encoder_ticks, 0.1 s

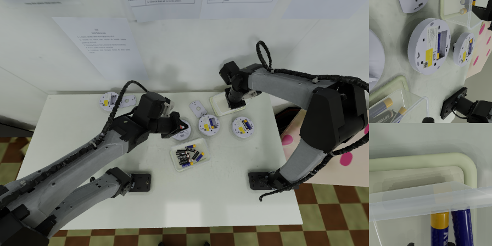R joints 26 118 82 -54 13 104, 360 -177 27, 11 -20 -97, -97 -22 -7, 27. L joints -33 71 37 -16 33 -60, 209 61 124, 16 -75 -64, 17 -62 77, 0. Camera 45 73 627, 34 -1 -94, -1 -100 1
2342,3388,2987,1435,2196,3226,27,1667,2855,2474,1869,2422,1364,0

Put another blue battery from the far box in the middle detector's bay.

2342,3396,2973,1457,2195,3226,28,1667,2855,2474,1869,2422,1364,0
